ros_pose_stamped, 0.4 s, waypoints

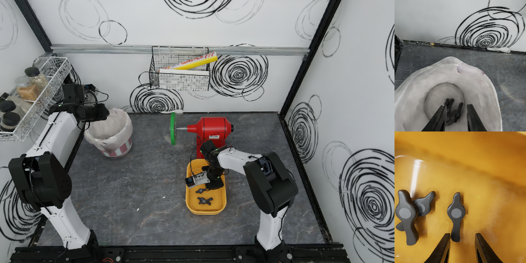R 275 -110 28, -3 22 -97, 96 29 3, 31. L 518 339 239, 71 -11 -70, 1 -99 17, 26. Camera -133 -55 883, 64 -1 -76, -1 -100 1
right_pose: {position: {x: 0.2748, y: -0.1099, z: 0.0284}, orientation: {x: -0.589, y: -0.800, z: -0.081, w: 0.081}}
right_gripper: {position: 0.0314}
left_pose: {position: {x: 0.5185, y: 0.3387, z: 0.2386}, orientation: {x: 0.921, y: 0.038, z: 0.381, w: 0.077}}
left_gripper: {position: 0.0261}

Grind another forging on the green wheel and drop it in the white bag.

right_pose: {position: {x: 0.2662, y: -0.1074, z: 0.0206}, orientation: {x: -0.589, y: -0.799, z: -0.078, w: 0.094}}
right_gripper: {position: 0.0325}
left_pose: {position: {x: 0.5186, y: 0.3386, z: 0.2384}, orientation: {x: 0.921, y: 0.038, z: 0.381, w: 0.077}}
left_gripper: {position: 0.0268}
